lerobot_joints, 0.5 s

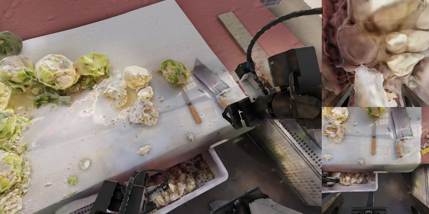R joints -12 78 97 -85 -5 -11, 270 -272 295, 43 0 -90, -1 -100 -1, 93. L joints -34 126 32 12 12 55, 188 62 -152, 0 -25 -97, -100 0 0, 75. Camera 160 26 746, 41 -19 -89, -41 -91 1
{"right_j1.pos": -12.0, "right_j2.pos": 77.5, "right_j3.pos": 97.4, "right_j4.pos": -85.3, "right_j5.pos": -5.4, "right_j6.pos": -10.5, "right_grip.pos": 100, "left_j1.pos": -33.8, "left_j2.pos": 125.6, "left_j3.pos": 31.6, "left_j4.pos": 11.9, "left_j5.pos": 12.2, "left_j6.pos": 55.4, "left_grip.pos": 80}

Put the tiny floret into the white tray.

{"right_j1.pos": -12.0, "right_j2.pos": 77.5, "right_j3.pos": 97.4, "right_j4.pos": -85.3, "right_j5.pos": -5.4, "right_j6.pos": -10.5, "right_grip.pos": 100, "left_j1.pos": -34.7, "left_j2.pos": 87.8, "left_j3.pos": 35.2, "left_j4.pos": -29.7, "left_j5.pos": 11.3, "left_j6.pos": 54.8, "left_grip.pos": 80}
